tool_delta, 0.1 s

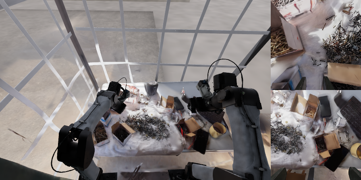R 322 503 328, -3 90 44, 100 0 7, 92. L -96 661 415, 17 93 32, 81 5 -59, 26. Camera 813, 0 75 66, 100 0 0

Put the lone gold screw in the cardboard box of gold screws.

L522512521495502512499
